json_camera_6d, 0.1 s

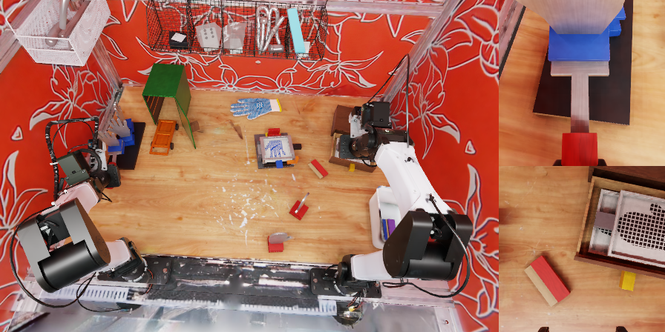R 304 -52 836, 1 1 100, 100 5 -1, 40. L -453 14 888, -12 -25 96, 99 -9 10, 20. Camera 857, 2 -50 -86
{"right": {"position": [0.304, -0.052, 0.836], "rotation": [0.054, -0.999, 0.007, 0.999, 0.054, -0.009], "gripper": 0.040}, "left": {"position": [-0.453, 0.014, 0.888], "rotation": [-0.061, -0.963, -0.262, 0.991, -0.090, 0.099], "gripper": 0.020}}

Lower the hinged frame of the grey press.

{"right": {"position": [0.304, -0.052, 0.836], "rotation": [0.055, -0.998, 0.008, 0.998, 0.055, -0.010], "gripper": 0.040}, "left": {"position": [-0.448, 0.028, 0.902], "rotation": [-0.062, -0.968, -0.243, 0.994, -0.080, 0.068], "gripper": 0.000}}
